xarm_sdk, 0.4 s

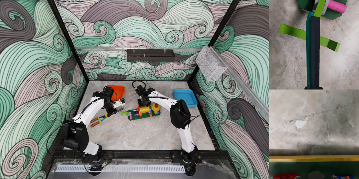R 383 -21 71, 26 5 -96, 20 -98 1, 36. L 271 205 136, 10 -22 -97, -86 -51 2, 12. Camera -135 54 887, 65 0 -76, 1 -100 1
right.set_servo_cartesian([382.8, -20.7, 71.3, 179.5, -15.6, 11.9])
right.set_gripper_position(323)
left.set_servo_cartesian([271.5, 204.9, 135.9, 178.5, -14.3, -59.0])
left.set_gripper_position(104)

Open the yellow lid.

right.set_servo_cartesian([382.9, -21.6, 65.1, 178.7, -16.0, 11.1])
right.set_gripper_position(242)
left.set_servo_cartesian([271.6, 204.8, 136.0, 178.6, -14.3, -59.0])
left.set_gripper_position(0)
